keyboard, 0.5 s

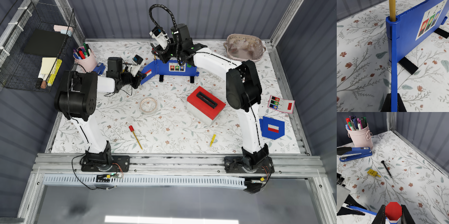R -71 661 682, -74 46 49, 55 0 84, 17. L -133 773 628, 63 51 58, 68 0 -74, 4. Camera 840, -1 88 47, 100 1 0

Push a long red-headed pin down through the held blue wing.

R> d1 f27 s1 x17 L> x4
